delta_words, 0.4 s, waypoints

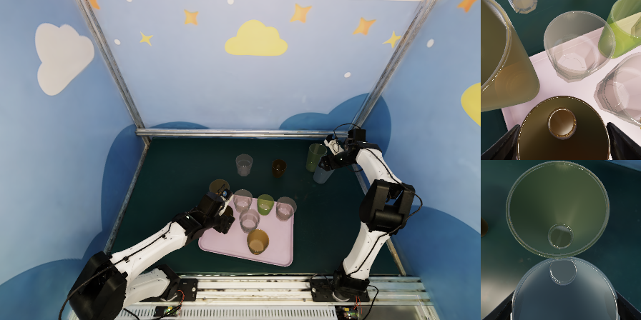R 423 749 605, -17 87 47, 94 0 34, 82. L -52 785 364, 37 76 53, 82 0 -58, 86. Camera 879, 1 77 64, 100 -2 0

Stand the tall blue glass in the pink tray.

R left 22 up 57 near 25 tipaway 0 close 13 L up 73 away 1 tipaway 0 close 1
